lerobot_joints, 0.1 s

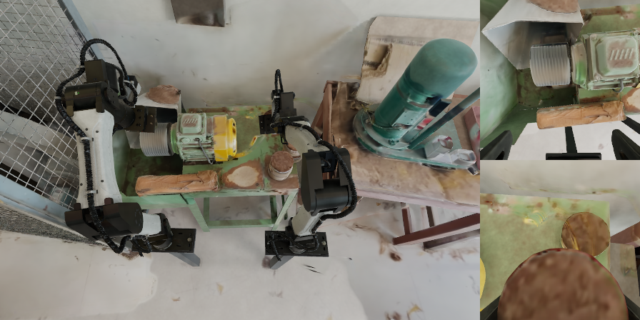R joints 10 93 61 -18 0 0, 423 -152 116, 63 11 -77, 16 -99 -1, 84. L joints 12 78 97 -85 5 12, 274 268 295, 42 0 -91, -2 -100 -1, 94. Camera -161 -45 896, 47 2 -88, 3 -100 -1
{"right_j1.pos": 9.8, "right_j2.pos": 93.2, "right_j3.pos": 60.5, "right_j4.pos": -17.5, "right_j5.pos": 0.0, "right_j6.pos": 0.4, "right_grip.pos": 89, "left_j1.pos": 11.9, "left_j2.pos": 78.2, "left_j3.pos": 97.2, "left_j4.pos": -84.8, "left_j5.pos": 5.0, "left_j6.pos": 11.8, "left_grip.pos": 100}

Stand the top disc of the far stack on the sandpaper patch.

{"right_j1.pos": 17.4, "right_j2.pos": 76.4, "right_j3.pos": 50.5, "right_j4.pos": -24.9, "right_j5.pos": -0.2, "right_j6.pos": -0.3, "right_grip.pos": 45, "left_j1.pos": 11.9, "left_j2.pos": 78.2, "left_j3.pos": 97.2, "left_j4.pos": -84.8, "left_j5.pos": 5.0, "left_j6.pos": 11.8, "left_grip.pos": 100}
